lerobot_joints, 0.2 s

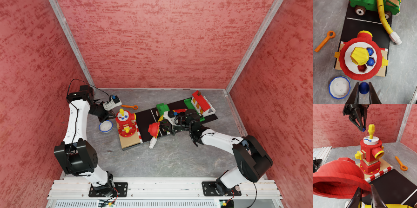R joints 33 90 46 30 -46 -10, 290 29 201, 18 97 -18, 98 -18 0, 13. L joints 14 93 94 -82 33 70, 326 285 229, 25 -50 -83, -87 -50 4, 15. Camera -119 58 886, 63 -1 -78, -1 -100 1
{"right_j1.pos": 33.1, "right_j2.pos": 90.2, "right_j3.pos": 46.1, "right_j4.pos": 29.8, "right_j5.pos": -45.7, "right_j6.pos": -10.0, "right_grip.pos": 14, "left_j1.pos": 13.6, "left_j2.pos": 92.9, "left_j3.pos": 94.4, "left_j4.pos": -81.9, "left_j5.pos": 33.3, "left_j6.pos": 69.9, "left_grip.pos": 16}

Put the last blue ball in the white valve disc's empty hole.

{"right_j1.pos": 33.1, "right_j2.pos": 90.2, "right_j3.pos": 46.1, "right_j4.pos": 29.8, "right_j5.pos": -45.7, "right_j6.pos": -10.0, "right_grip.pos": 0, "left_j1.pos": 12.5, "left_j2.pos": 91.3, "left_j3.pos": 92.2, "left_j4.pos": -78.2, "left_j5.pos": 34.1, "left_j6.pos": 68.4, "left_grip.pos": 10}
